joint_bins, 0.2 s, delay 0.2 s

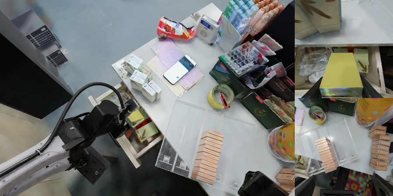R joints -12 77 99 -85 -6 -11, 273 -243 766, 48 2 -88, 1 -100 -2, 92. L joints -10 44 17 -24 3 4, 223 159 513, 61 -16 -78, -25 -97 0, 56. Camera 150 -1 1218, 25 20 -95, 64 -77 0

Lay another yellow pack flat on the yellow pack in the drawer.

128 128 128 128 128 128 255 129 144 116 158 129 129 150
